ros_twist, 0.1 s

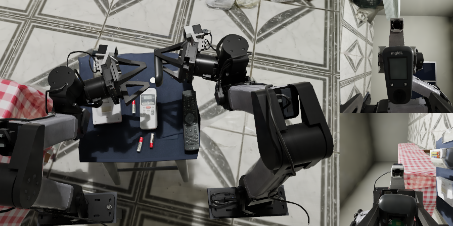R 345 -13 185, 24 97 0, -2 0 -100, 48. L 298 34 184, 27 -96 -1, 2 0 100, 92. Camera -43 -28 814, 36 0 -93, -4 -100 -1

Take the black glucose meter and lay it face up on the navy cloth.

right_twist: {linear: {x: 0.000, y: 0.000, z: 0.000}, angular: {x: 0.00, y: 0.00, z: 0.00}}
right_gripper: {position: 0.026}
left_twist: {linear: {x: 0.006, y: -0.026, z: -0.007}, angular: {x: 0.03, y: 0.00, z: 0.01}}
left_gripper: {position: 0.092}
